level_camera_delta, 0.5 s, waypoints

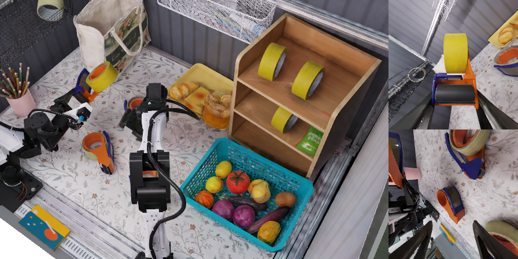R -217 1105 793, -58 76 28, 74 64 -21, 71. L -385 1065 901, 43 -6 90, 54 82 -20, 60. Camera 1248, 0 81 59, 100 1 0

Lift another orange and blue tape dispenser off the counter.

R471498480500479462501 L472529538473492476459
